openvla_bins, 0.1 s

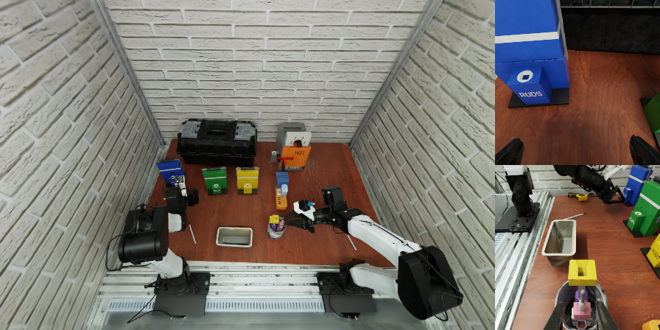R 159 210 770, -94 19 29, 3 -78 63, 27. L -297 120 942, -14 -40 91, 99 -6 13, 91. Camera 885, 1 -62 -78

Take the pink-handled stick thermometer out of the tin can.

125 129 129 128 128 128 72 128 128 128 128 128 128 255
